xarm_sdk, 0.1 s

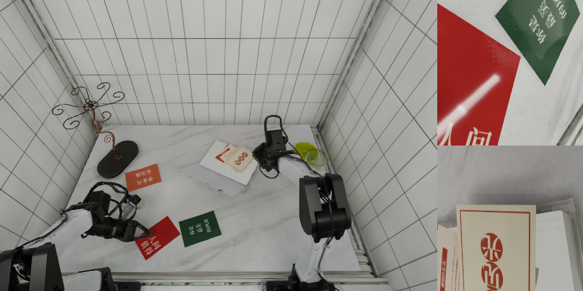R 485 -218 91, 63 21 -75, -51 -62 -60, 25. L 171 196 71, 7 -77 -63, -36 -61 71, 8. Camera -116 -53 876, 65 0 -76, 0 -100 0
right.set_servo_cartesian([484.6, -217.7, 91.3, -141.5, -16.4, -51.7])
right.set_gripper_position(234)
left.set_servo_cartesian([170.7, 195.6, 70.5, 131.7, -18.6, -10.8])
left.set_gripper_position(75)

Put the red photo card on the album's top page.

right.set_servo_cartesian([480.5, -220.3, 91.3, -142.7, -16.8, -51.9])
right.set_gripper_position(245)
left.set_gripper_position(84)
